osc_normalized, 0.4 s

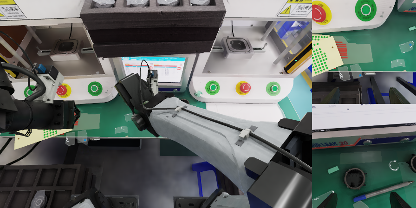R 332 20 87, 64 -6 -77, -9 -100 1, 69. L 237 258 179, 46 0 -89, 0 -100 1, 66. Camera 55 4 548, 51 0 -86, 1 -100 0

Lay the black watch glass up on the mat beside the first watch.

[-0.060, -0.029, 0.055, -0.001, -0.001, 0.055, -0.52, 0.000, 0.000, 0.000, 0.000, 0.000, 0.000, -0.42]
